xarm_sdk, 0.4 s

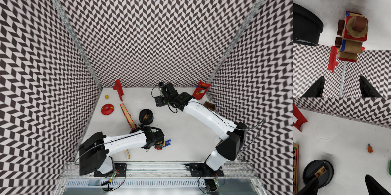R 398 -30 233, 65 24 -73, 34 -94 0, 76. L 228 146 130, 71 44 -55, -60 79 -15, 57. Camera -44 66 797, 63 1 -78, 0 -100 -1
right.set_servo_cartesian([397.5, -29.8, 233.3, -180.0, -43.4, 20.0])
right.set_gripper_position(706)
left.set_servo_cartesian([228.0, 146.2, 129.8, -164.9, 55.0, -130.1])
left.set_gripper_position(530)

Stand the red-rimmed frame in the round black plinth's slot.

right.set_servo_cartesian([398.5, -31.3, 236.4, -179.6, -43.9, 19.4])
right.set_gripper_position(711)
left.set_servo_cartesian([221.9, 151.2, 113.7, -177.6, 60.2, -146.2])
left.set_gripper_position(537)
